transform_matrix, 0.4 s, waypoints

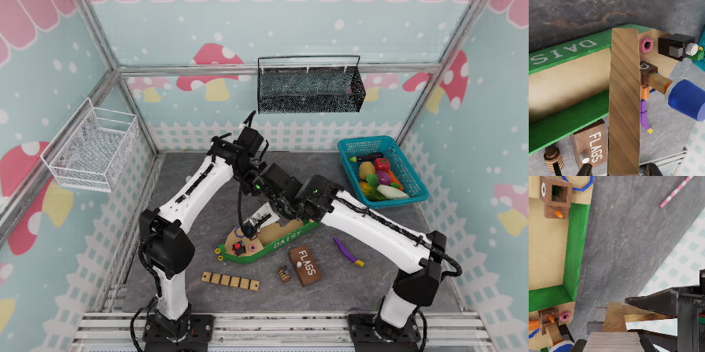R 270 32 278, 52 27 -81, 57 59 57, 30. L 354 34 233, 14 -50 -85, 28 -81 52, 31. Camera -118 47 886, 63 0 -78, 0 -100 0
right matrix: -0.630 0.573 0.524 0.270 0.762 0.587 0.274 0.032 -0.151 0.572 -0.806 0.278; gripper: 0.030
left matrix: 0.950 0.280 0.135 0.354 0.310 -0.807 -0.503 0.034 -0.032 0.520 -0.853 0.233; gripper: 0.031

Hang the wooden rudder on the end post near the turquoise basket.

right gripper: 0.000
left matrix: 0.988 -0.035 0.153 0.341 0.052 -0.846 -0.530 0.071 0.148 0.531 -0.834 0.253; gripper: 0.030
